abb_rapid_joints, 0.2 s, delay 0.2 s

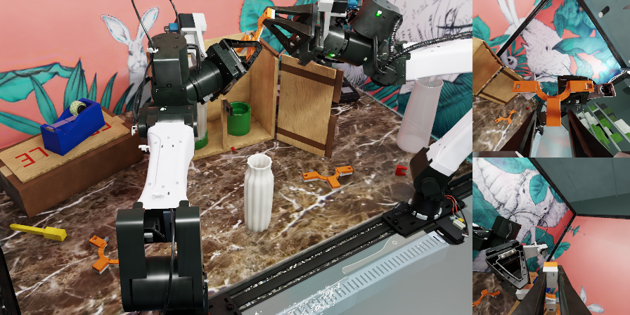R joints 52 63 52 35 -16 -27, 197 10 457, 36 85 39, 69 -52 51, 18. L joints -27 53 51 8 48 -55, 200 55 401, 23 -97 8, -64 -9 77, 49. Camera -474 480 797, 67 -40 -62, -51 -86 0
T_ROB_R: MoveAbsJ [52.3,63.5,52.1,35.2,-16.0,-26.7], vmax, fine, tool0;
T_ROB_R: g_MoveTo 17.9;
T_ROB_L: MoveAbsJ [-27.4,52.6,51.4,7.9,48.2,-54.9], vmax, fine, tool0;
T_ROB_L: g_MoveTo 48.8;

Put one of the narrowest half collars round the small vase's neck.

T_ROB_R: g_MoveTo 4.8;
T_ROB_L: MoveAbsJ [-27.5,53.0,51.8,6.5,48.0,-54.1], vmax, fine, tool0;
T_ROB_L: g_MoveTo 47.9;
